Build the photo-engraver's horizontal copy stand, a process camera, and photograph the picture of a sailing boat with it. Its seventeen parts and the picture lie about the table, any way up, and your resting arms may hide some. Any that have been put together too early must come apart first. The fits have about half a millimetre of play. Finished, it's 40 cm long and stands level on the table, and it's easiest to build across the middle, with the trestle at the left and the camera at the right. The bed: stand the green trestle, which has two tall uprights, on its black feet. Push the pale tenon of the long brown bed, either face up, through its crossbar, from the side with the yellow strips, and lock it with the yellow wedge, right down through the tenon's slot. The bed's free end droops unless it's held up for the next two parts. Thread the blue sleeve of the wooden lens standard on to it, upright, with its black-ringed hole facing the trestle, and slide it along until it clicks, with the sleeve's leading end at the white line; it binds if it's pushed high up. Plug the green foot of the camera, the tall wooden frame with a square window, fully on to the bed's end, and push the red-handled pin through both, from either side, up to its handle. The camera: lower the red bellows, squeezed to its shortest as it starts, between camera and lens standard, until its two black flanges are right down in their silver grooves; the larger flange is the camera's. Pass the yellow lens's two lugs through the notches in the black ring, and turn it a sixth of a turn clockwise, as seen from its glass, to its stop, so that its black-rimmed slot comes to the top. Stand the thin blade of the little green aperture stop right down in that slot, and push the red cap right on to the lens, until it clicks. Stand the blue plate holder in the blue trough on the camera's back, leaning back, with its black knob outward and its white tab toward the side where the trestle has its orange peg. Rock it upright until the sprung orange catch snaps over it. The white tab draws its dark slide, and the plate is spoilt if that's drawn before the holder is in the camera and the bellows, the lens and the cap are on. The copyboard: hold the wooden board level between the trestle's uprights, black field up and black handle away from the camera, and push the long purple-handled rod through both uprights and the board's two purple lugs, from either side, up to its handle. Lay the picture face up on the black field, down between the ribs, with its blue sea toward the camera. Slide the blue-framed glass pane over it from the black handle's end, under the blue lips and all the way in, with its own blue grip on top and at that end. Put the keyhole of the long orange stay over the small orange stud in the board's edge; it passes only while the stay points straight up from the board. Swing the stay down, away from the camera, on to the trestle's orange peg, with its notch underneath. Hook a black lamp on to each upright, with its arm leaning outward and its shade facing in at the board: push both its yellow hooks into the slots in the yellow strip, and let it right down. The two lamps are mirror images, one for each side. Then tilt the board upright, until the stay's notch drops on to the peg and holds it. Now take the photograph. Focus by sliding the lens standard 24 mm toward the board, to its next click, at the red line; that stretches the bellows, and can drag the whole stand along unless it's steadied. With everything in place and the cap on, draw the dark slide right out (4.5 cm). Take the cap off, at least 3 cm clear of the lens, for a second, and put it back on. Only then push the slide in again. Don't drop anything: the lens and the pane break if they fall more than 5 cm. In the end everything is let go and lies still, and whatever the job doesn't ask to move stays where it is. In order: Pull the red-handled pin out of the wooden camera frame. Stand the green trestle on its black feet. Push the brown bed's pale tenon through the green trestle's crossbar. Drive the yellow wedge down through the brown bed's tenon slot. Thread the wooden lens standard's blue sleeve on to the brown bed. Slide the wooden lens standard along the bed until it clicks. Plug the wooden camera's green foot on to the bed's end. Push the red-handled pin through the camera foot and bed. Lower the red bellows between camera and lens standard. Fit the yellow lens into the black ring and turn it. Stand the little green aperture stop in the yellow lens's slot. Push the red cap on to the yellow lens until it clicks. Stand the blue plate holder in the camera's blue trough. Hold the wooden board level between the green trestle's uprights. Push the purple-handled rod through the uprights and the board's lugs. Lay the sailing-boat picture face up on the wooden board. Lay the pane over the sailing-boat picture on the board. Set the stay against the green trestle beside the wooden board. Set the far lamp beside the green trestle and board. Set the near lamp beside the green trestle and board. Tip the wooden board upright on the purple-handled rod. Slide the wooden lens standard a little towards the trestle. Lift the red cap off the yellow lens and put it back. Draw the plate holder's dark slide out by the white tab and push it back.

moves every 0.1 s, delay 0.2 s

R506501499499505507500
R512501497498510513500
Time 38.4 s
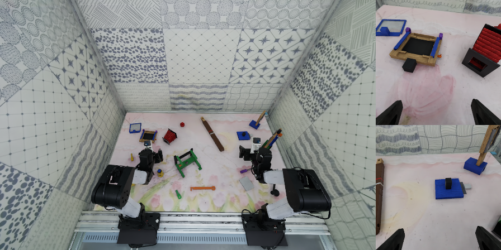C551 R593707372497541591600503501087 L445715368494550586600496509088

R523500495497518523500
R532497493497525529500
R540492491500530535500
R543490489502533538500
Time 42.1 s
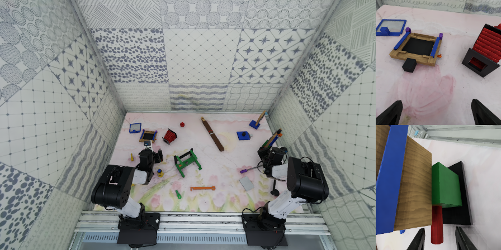C551 R621719370520554582550566444037 L445715368494550586600496509088

R501499504
R500500502
hold
R500501500499500499464
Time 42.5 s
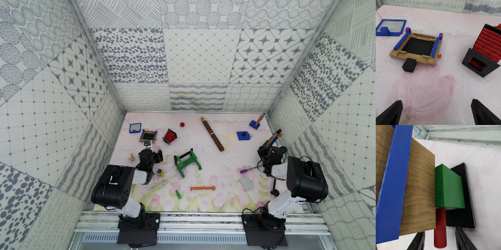C551 R621719372521553582551566444037 L445715368494550586600496509088

R501500500499500499464
R500500500499500499485
R500501500499500500488
R501500500499500500488
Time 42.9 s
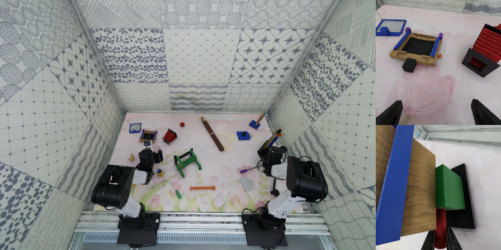C551 R621719372521553582551565444013 L445715368494550586600496509088

R501500500499500500488
hold
hold
hold
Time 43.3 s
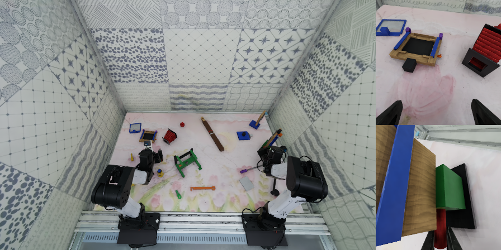C551 R621719372521554582552565444013 L445715368494550586600496509088

hold
R499500498
R498500496
R495500494
R492500491
R489500488500501500490
R486500485
R486500485
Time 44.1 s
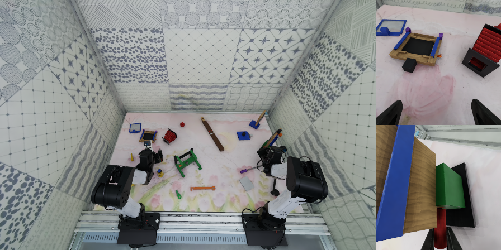C551 R620719371522554581552564443013 L445715368494550586600496509088

R486500485
R486500485
R486500485
R487500485
